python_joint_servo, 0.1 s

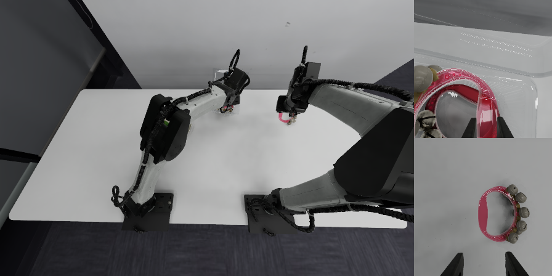R joints -9 102 73 -32 17 0, 415 -368 108, 39 -37 -84, -28 -92 27, 40. L joints -39 138 113 -27 -14 -37, 500 -105 74, 62 -20 -76, -3 -97 23, 19. Camera 60 2 568, 39 2 -92, 2 -100 -1
right.servo_j([-0.160, 1.789, 1.267, -0.566, 0.302, -0.008])
right.gripper.move(0.040)
left.servo_j([-0.686, 2.405, 1.980, -0.472, -0.237, -0.649])
left.gripper.move(0.019)

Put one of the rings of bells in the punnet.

left.servo_j([-0.679, 2.422, 1.954, -0.477, -0.246, -0.665])
left.gripper.move(0.032)
